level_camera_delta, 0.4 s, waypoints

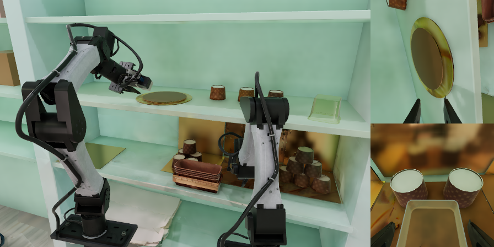R 249 515 928, 33 42 85, 93 2 -37, 91. L -158 186 878, 51 56 65, -35 83 -44, 27. Camera 553, 0 34 94, 100 0 0

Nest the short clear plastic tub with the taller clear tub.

R500502499499500499495 L500500500500500499501
